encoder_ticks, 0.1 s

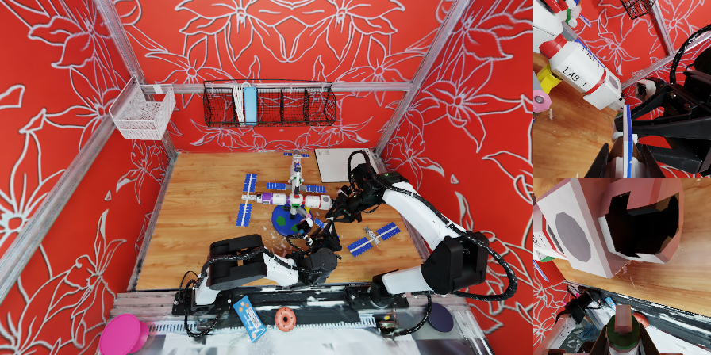R joints 13 81 68 -70 -37 33, 229 -150 179, -2 62 -78, -34 -74 -58, 24. L joints -82 112 55 53 -60 -58, 200 -134 178, 92 -39 -4, -20 -55 81, 28. Camera -148 96 863, 64 -2 -77, -3 -100 1
2192,2968,2822,1253,1629,2426,24,1111,3326,2670,2652,1367,1385,28

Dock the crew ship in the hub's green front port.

2192,2968,2822,1251,1629,2426,36,1111,3326,2671,2648,1367,1385,0
